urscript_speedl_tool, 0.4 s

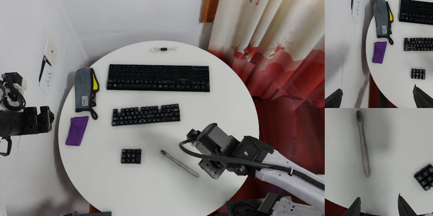R 132 785 186, -22 96 18, 66 1 75, 47. L -356 592 256, -2 88 48, 100 -1 7, 92. Camera 905, -2 90 43, 100 2 0

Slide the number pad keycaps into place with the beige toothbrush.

speedl(in_tool([0.004, -0.044, 0.038, 0.04, -0.03, -0.14]), a=5) # right
rq_move(167) # right
speedl(in_tool([0.000, 0.000, 0.000, 0.00, 0.00, 0.00]), a=5) # left
rq_move(0) # left
